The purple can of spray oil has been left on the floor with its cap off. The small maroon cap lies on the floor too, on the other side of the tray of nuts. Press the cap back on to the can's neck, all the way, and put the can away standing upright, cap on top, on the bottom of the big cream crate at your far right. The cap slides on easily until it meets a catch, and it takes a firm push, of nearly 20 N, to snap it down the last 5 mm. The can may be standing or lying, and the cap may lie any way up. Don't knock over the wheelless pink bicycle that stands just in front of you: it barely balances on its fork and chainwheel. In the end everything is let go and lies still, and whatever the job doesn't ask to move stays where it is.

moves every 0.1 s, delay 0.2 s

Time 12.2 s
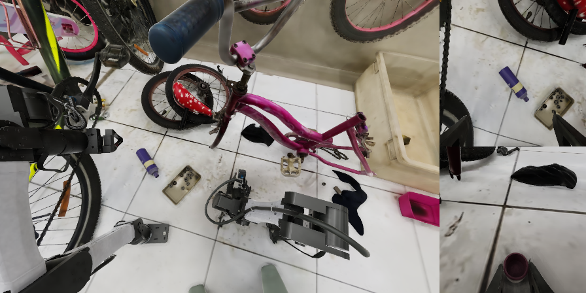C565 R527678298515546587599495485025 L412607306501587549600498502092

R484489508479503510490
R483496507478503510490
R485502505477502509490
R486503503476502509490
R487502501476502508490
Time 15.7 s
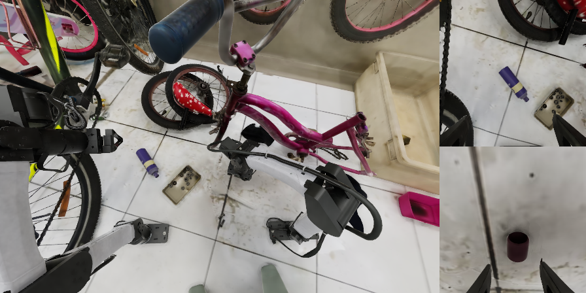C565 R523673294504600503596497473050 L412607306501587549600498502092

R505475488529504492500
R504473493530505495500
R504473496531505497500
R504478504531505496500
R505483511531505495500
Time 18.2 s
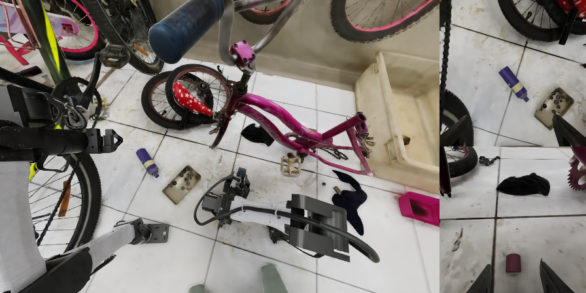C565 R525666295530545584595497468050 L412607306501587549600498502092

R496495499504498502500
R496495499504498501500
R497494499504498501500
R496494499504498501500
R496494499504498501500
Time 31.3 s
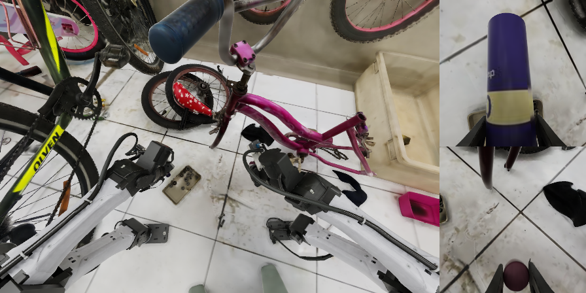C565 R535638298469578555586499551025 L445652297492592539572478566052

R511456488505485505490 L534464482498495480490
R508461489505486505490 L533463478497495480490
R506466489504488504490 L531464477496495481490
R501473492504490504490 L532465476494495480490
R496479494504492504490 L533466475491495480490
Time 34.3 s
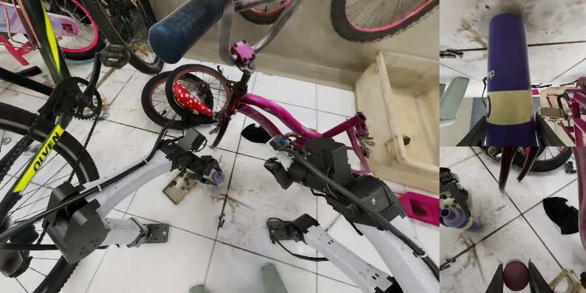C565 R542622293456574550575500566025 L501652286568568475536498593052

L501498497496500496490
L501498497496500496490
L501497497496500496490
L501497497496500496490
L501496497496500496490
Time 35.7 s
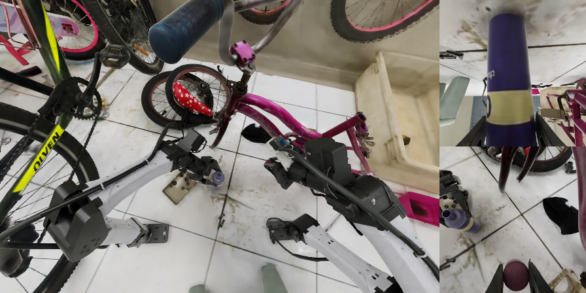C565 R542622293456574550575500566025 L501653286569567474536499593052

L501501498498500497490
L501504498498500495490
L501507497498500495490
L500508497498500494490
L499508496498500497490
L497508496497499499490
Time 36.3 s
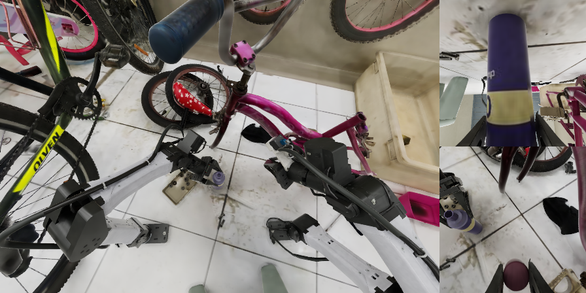C565 R542622293456574550575500566025 L502654286573563474537495593052

L496508496497499501532
L496508496497499502532
L496507497498499503525
L497505498498499502500
L497505498498499502500
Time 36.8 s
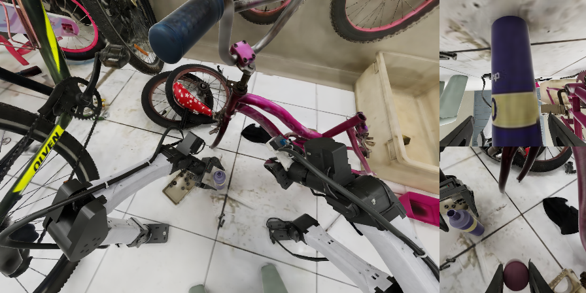C565 R542622293456574550575500566025 L502655286575561474537495593082

L497505498498499502500
L495493500498499502500
L493481502498499502500
L493465507
L497450513506500497500
L497445512508501496500
L494446511512502495500
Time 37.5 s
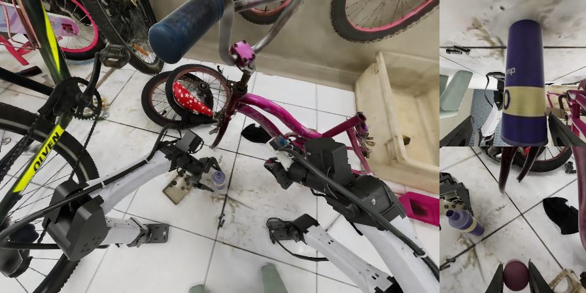C565 R542622293456574550575500566025 L499652284571563470535505593082

L490449511515504495500
L488462513521506497500
L488474515526509497500
L487484516529510499500
L485487516530511501500
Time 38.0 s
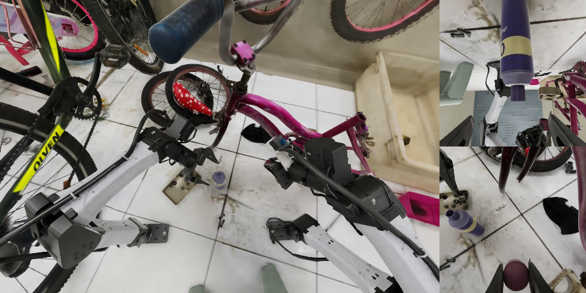C565 R542622293456574550575500566025 L496636287572564474538495592082

L484487516531511502500
L484486517532512503500
R488499496500497500490 L483486517532512504500
R476499492500494500490 L482486517531513504500
R465499488499492500490 L482486516529512505500
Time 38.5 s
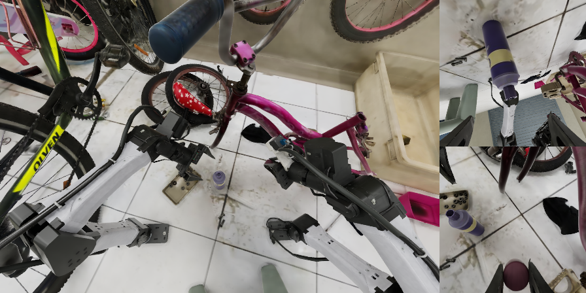C565 R542622293455574550575500566025 L491634291568572485550469581082

R462500488499493499490 L484486515526511505500
R461498489499494499490 L485486513524510505500
R475497494 L489487511519507503500
R474496495500498500490 L489486511518507503500
R469495493501496500490 L488486511519507504500
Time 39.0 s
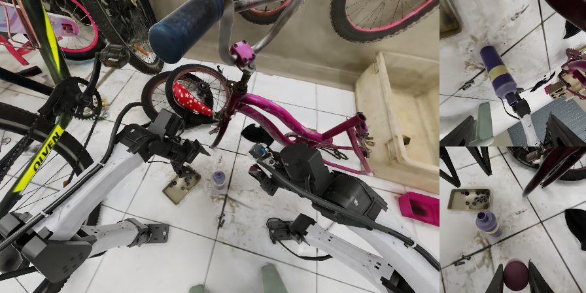C565 R526622287448575541563501578025 L485633295562578497562453562082

R460496489501493500490 L486485512520508505500
R472498493500496500490 L488485510518506504500
R472502496500498500490 L486484511520508505500
R467505497501497500490 L483484513522510506500
R472505497 L485485512520508506500
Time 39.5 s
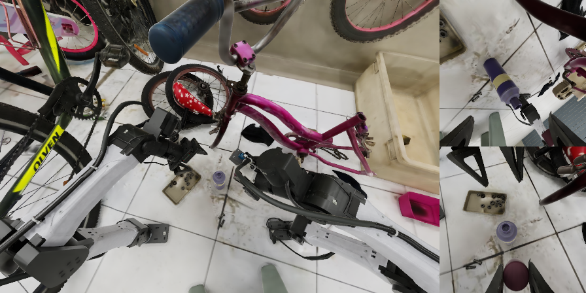C565 R515622283443574536555501584025 L482632297559581503569448551082

R482509500 L483483512522510507500
R487510504 L481482513524511509500
R490509503 L478480515526513511500
R496512500499501497490 L476479515527513513500
R499511499499501496490 L475479515527514514500
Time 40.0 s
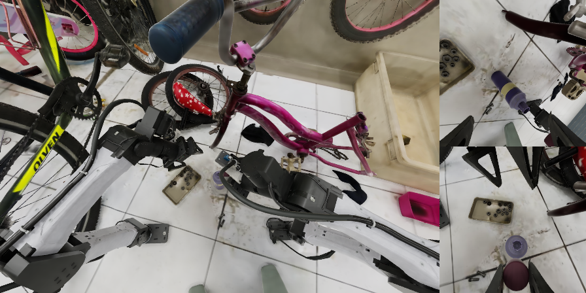C565 R505623284440572535552501586025 L476630300553584514579445529082

R500510498499501497490 L473479514526514515500
R500510498499501497490 L472478514526514516500
R500510498499501497490 L472478514526515517500
R500510498499501497490 L472477513525515518500
R500510498499501497490 L471476512524515519500
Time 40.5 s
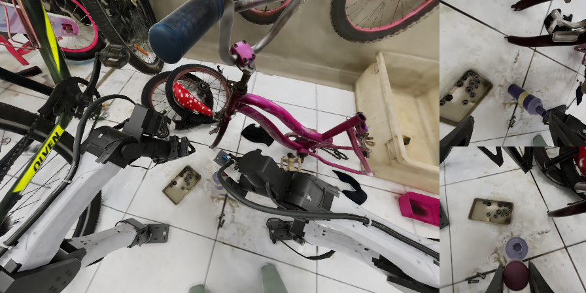C565 R505624284440572535552501586025 L469627304543586527589455502082

R500510499499501497490 L470476512524514519500
R500507500 L471476511522513519500
R500503500 L477479508518510515500
L480480507515509514500
L481481506514507513500
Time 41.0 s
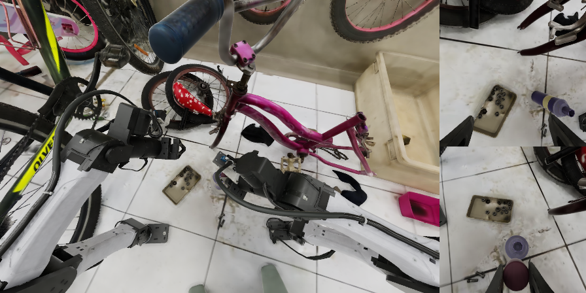C565 R505626283442574535552500585025 L460623307532586539594475478082

L482481506513506512500
L483480505512506511500
L485482505511504508500
L486482505510504508500
L486482504510504508500
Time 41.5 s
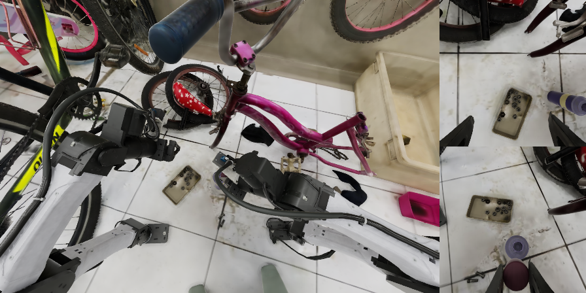C565 R505626283442574535552500585025 L456621308526586545594488469082

L486482504510504509500
L488482503509503507500
L490483503508502505500
L492484503507500503500
L493485502506500502500
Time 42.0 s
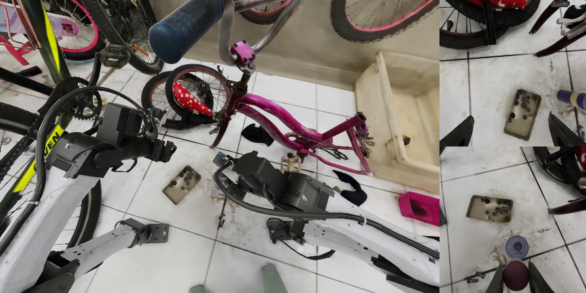C565 R505626283443574535552500585025 L454620308523585547593495464082

L494485502506500502500
L494485502506500502500
L494486502506500502500
L494486502506499502500
L494486502506499502500
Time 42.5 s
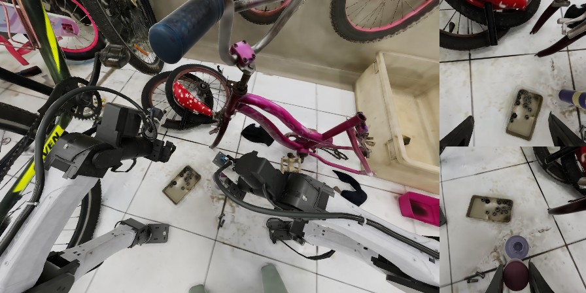C565 R505626283443574535552500585025 L453620308522585548593497463082

L494486502506499502500
L495486502505499501500
L495486502505500501500
L496486502505500501500
L496486502505500501500
L496486502505500501500
L496486502505500501500
L496486502505500501500
L496489501504499501500
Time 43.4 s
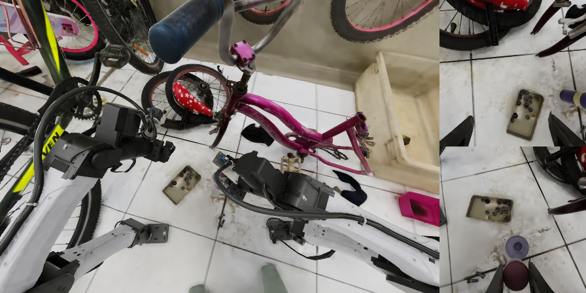C565 R505626283443574535552500585025 L453619308522585549593497463082

L496493500503499501500
L497497500
L498499500
hold
hold
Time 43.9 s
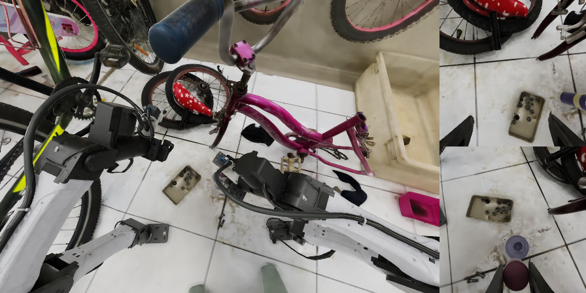C565 R505626283443574535552500585025 L452616309521583552593499464082

hold
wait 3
R498503503
R495506505499500499490
R491512510
R487513514499500499490
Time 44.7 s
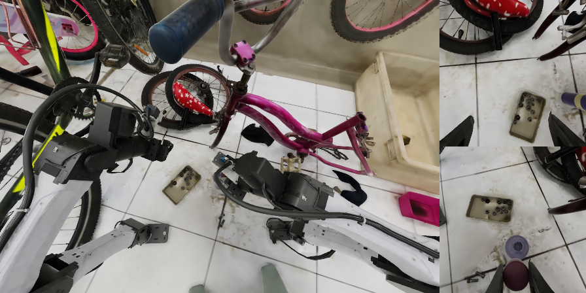C565 R504627284444575535552500585025 L452616309521583552593500464082

R488512514
R490511512500500499490
R495508510
R498508508
R500509506
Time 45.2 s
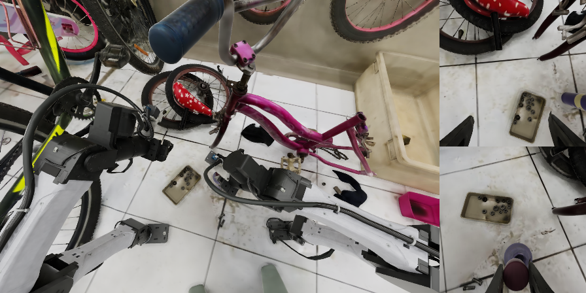C565 R500633286446577533552500585025 L452616309521583552593500464082

R501511506
R501513506
R502514505
R502508505
R502507505
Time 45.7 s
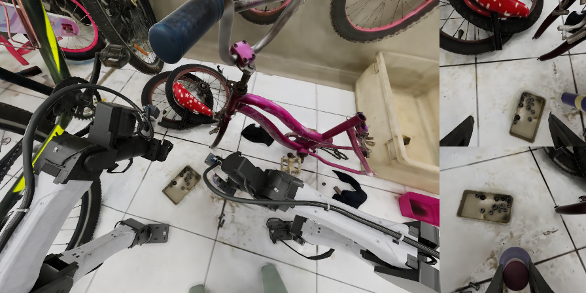C565 R499638287446577533553500585025 L452616309521583552593500464082

R504510503
R505512502499499499490
R505511501
R504510501498499499490
R503505501499499499490
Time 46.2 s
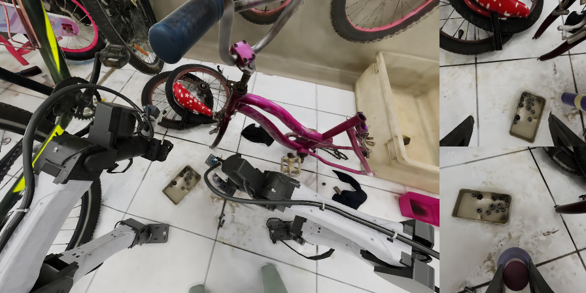C565 R500641288446576535553499585025 L452616309521583552593500464082

R502500502500499501490
R501500502
R502500502
R502501502
R502501502
R502501502
R502500502
R502500502
R502500501
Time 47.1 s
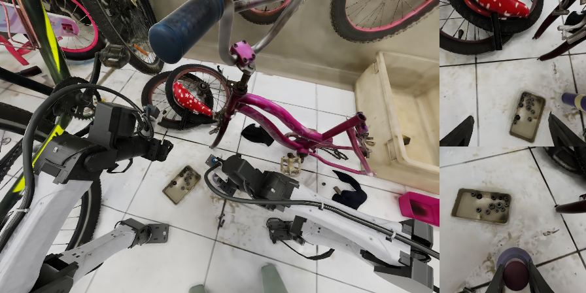C565 R500642288446576535553499585025 L452616309521583552593500464082

R502500501
R501500501
R502500501
R502500501
R502501501
R506514497497499496490
R512529493494500491490
R513534492493500489490
R519545489491500486490
R524557486488500482490
R532568481486500478490
R538575477484500475490
R537574478484500475490
R537573478484500476490
R535569479485500477490
R535569479485500477490
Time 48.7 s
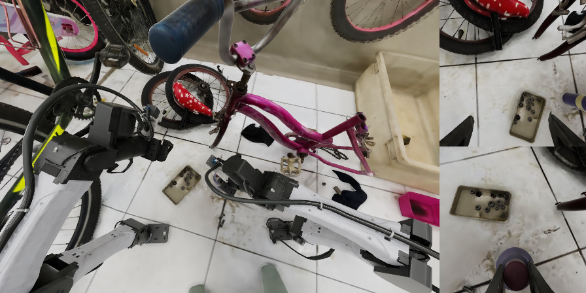C565 R500643287446577534553500585025 L452616309521583552593500464082

R535570479485500476490
R535570479485500476490
R536570479485500476490
R535570479485500477490
R535570479485500477490
R536570479485500477490
R536570479485500476490
R535570479485500476490
R535570479485500477490
R500500500500500500490
hold
R502507499
R503509498498500497490
R503499498498500497490
R503489498498500497490
R505468502499501499490
R506450506501503502490
R510430514505506507490
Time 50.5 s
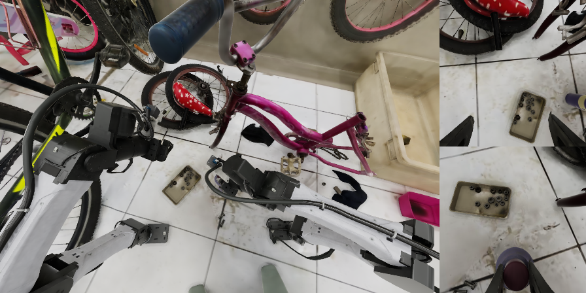C565 R502643286450581532553500585025 L452616309521583552593500464082

R514416521508508512490
R526413519510510513490
R518432513509507512490
R522432509509507511490
R531433505509509510490
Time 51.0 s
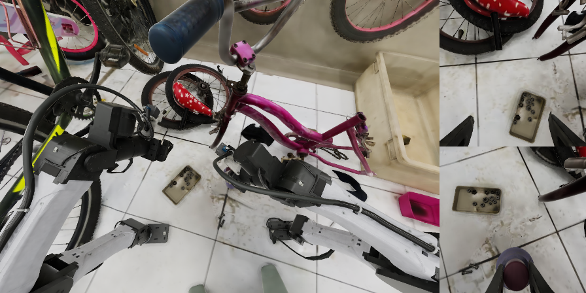C565 R511623289452580536560500580025 L452616309521583552593500464082

R541425503510511511490
R528435503511508512490
R531436499511508511490
R539441493509509509490
R549439493510513509490
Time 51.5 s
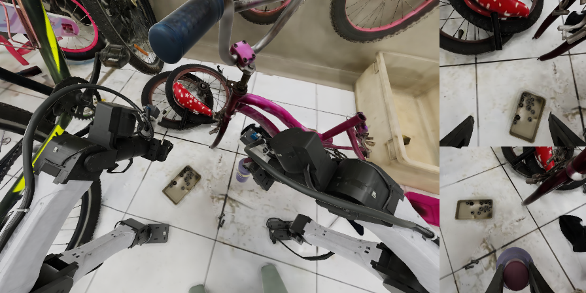C565 R523606289452576544567499574025 L452616309521583552593500464082

R552435494513516510490
R550445499512518509490
R547457504510520506490
R537468506508518505490
R537470505508519504490
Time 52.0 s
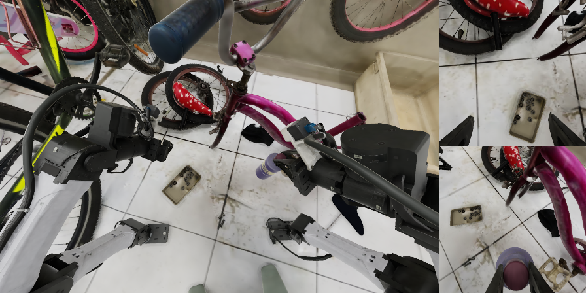C565 R543589286459570558581498559025 L452616309521583552593500464082

R541469503508521504490
R537470501509519504490
R539470499509520504490
R542472496509522503490
R535474496509518503490
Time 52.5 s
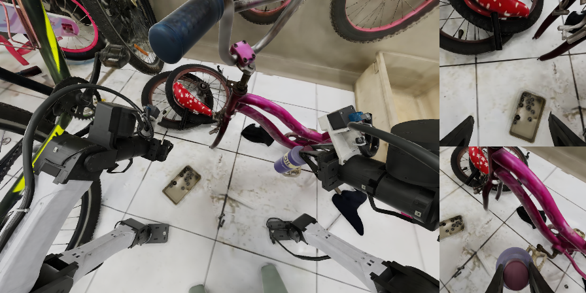C565 R557584288473568568592497539025 L452616309521583552593500464082

R536475496509520502490
R541477496508523502490
R547479497508527501490
R547481498508527500490
R546483495507527500490
